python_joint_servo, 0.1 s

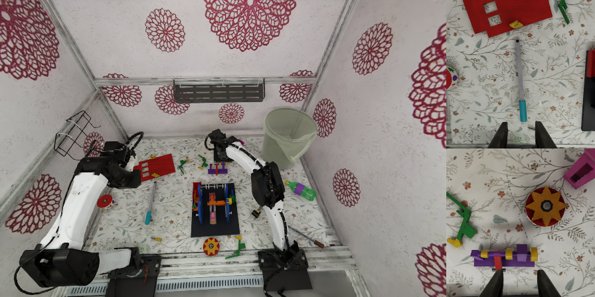R joints 29 128 113 -54 11 29, 474 -76 118, 43 0 -90, -1 -100 -1, 35. L joints 0 76 79 -75 1 -1, 268 301 234, 31 -1 -95, 0 -100 1, 25. Camera -116 -46 884, 65 -3 -76, -4 -100 0
right.servo_j([0.507, 2.236, 1.977, -0.946, 0.195, 0.500])
right.gripper.move(0.035)
left.servo_j([-0.005, 1.328, 1.383, -1.317, 0.015, -0.011])
left.gripper.move(0.025)

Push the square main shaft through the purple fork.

right.servo_j([0.509, 2.234, 1.982, -0.960, 0.195, 0.500])
right.gripper.move(0.036)
